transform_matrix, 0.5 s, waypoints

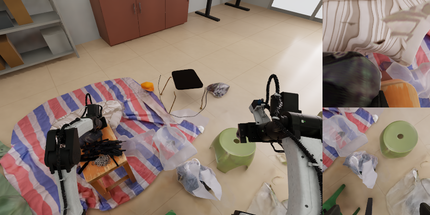R 272 -360 708, 48 -2 -88, -1 -100 2, 94. L 549 376 414, 53 19 -82, 38 -93 3, 0. Camera -70 -19 1240, 68 0 -74, -1 -100 -2
right matrix: 0.878 -0.009 0.479 0.272 0.002 -1.000 -0.024 -0.360 0.479 0.022 -0.878 0.708; gripper: 0.094
left matrix: 0.758 0.376 0.534 0.549 0.328 -0.926 0.187 0.376 0.564 0.034 -0.825 0.414; gripper: 0.000

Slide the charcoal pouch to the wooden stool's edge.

left matrix: 0.790 0.391 0.472 0.524 0.334 -0.920 0.204 0.394 0.514 -0.003 -0.858 0.409
